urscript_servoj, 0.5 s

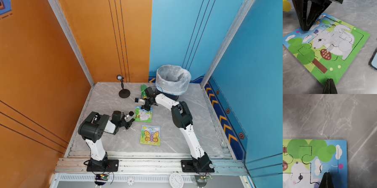R joints 32 142 116 -42 -24 -47, 436 52 24, 7 52 -85, 99 -11 1, 0. L joints -15 105 26 41 34 25, 325 122 17, 49 -71 -51, -83 -56 -2, 0. Camera -122 48 897, 64 1 -77, 1 -100 -1
servoj([0.5621, 2.4768, 2.0257, -0.7371, -0.4261, -0.8160]) # right
rq_move(255) # right
servoj([-0.2567, 1.8334, 0.4503, 0.7207, 0.5960, 0.4377]) # left
rq_move(255) # left

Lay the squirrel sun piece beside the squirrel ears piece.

servoj([0.5445, 2.1925, 1.7789, -0.6948, -0.3823, -0.7552]) # right
rq_move(108) # right
servoj([-0.2572, 1.8399, 0.4433, 0.6712, 0.5755, 0.4330]) # left
